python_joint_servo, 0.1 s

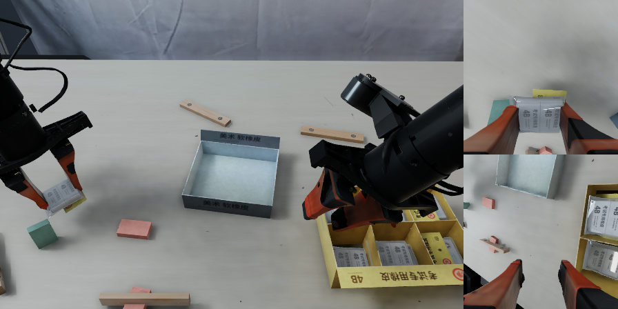R joints 13 92 -49 47 51 -22, 266 -111 111, 6 56 -82, 7 -83 -56, 39. L joints 6 113 -75 -19 65 -30, 342 235 55, -11 -26 -96, 63 -76 13, 39. Camera -11 -12 476, 71 2 -71, 2 -100 -1
right.servo_j([0.227, 1.610, -0.858, 0.816, 0.889, -0.379])
right.gripper.move(0.039)
left.servo_j([0.111, 1.979, -1.303, -0.325, 1.137, -0.517])
left.gripper.move(0.039)

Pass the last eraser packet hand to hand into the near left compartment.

right.servo_j([0.270, 1.616, -0.848, 0.904, 0.840, -0.408])
right.gripper.move(0.040)
left.servo_j([0.076, 1.927, -1.290, -0.446, 1.149, -0.602])
left.gripper.move(0.000)
